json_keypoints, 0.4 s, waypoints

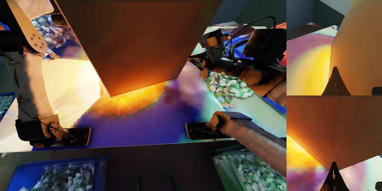R 262 -218 182, 68 63 -37, 73 -62 30, 0. L 545 202 167, 17 -96 -22, -88 -25 41, 0. Camera -34 -5 452, 45 -4 -89, -5 -100 2
{"right": {"points": [179.9, -293.9, 225.5, 254.6, -212.0, 178.7, 269.2, -224.3, 184.6]}, "left": {"points": [524.1, 316.9, 193.6, 535.9, 199.3, 170.9, 553.4, 204.3, 162.6]}}

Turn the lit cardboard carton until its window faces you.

{"right": {"points": [200.9, -291.9, 227.1, 275.8, -209.6, 181.0, 290.3, -221.9, 187.1]}, "left": {"points": [499.4, 309.9, 198.3, 511.3, 192.4, 175.0, 528.9, 197.4, 167.1]}}
